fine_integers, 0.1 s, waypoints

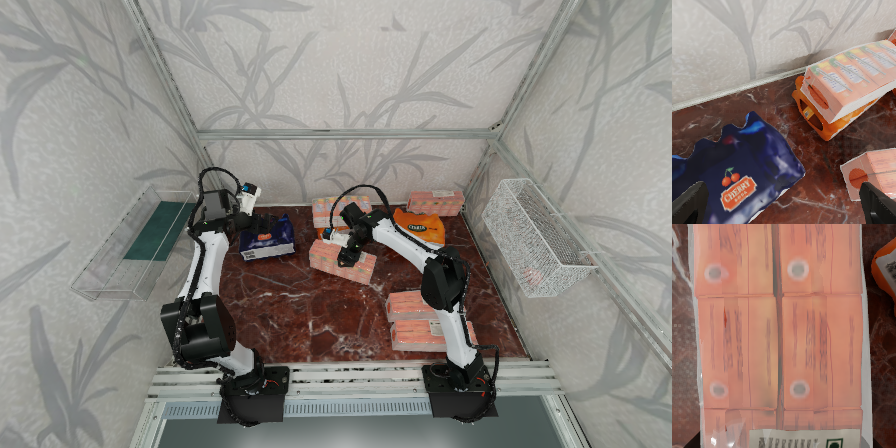R 370 28 121, 7 37 -93, 94 -34 -7, 69. L 443 298 274, 72 -42 -55, -44 -89 11, 93. Camera -116 57 901, 64 0 -77, -1 -100 -1
36955,2781,12094,-23421,-16151,-3870,6902,44305,29788,27441,24772,-4973,12892,9280

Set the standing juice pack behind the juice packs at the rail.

34461,-13046,15415,-20472,-19368,-5057,2833,44303,29801,27414,24761,-5034,12899,9280
